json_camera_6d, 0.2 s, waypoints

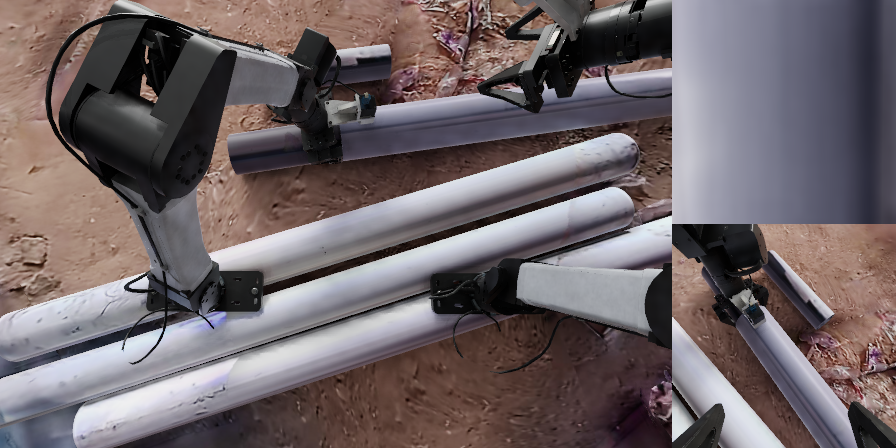R 222 -220 434, -60 -18 78, 47 -86 17, 93. L -6 -180 689, 37 15 92, 14 97 -21, 94. Camera 687, 2 -18 -98
{"right": {"position": [0.222, -0.220, 0.434], "rotation": [-0.642, -0.472, -0.604, 0.474, -0.864, 0.171], "gripper": 0.093}, "left": {"position": [-0.006, -0.180, 0.689], "rotation": [0.918, -0.208, -0.337, 0.141, 0.967, -0.211], "gripper": 0.094}}

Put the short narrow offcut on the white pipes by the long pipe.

{"right": {"position": [0.222, -0.220, 0.434], "rotation": [-0.642, -0.473, -0.603, 0.474, -0.864, 0.172], "gripper": 0.095}, "left": {"position": [-0.012, -0.194, 0.635], "rotation": [0.904, -0.210, -0.371, 0.149, 0.971, -0.188], "gripper": 0.095}}
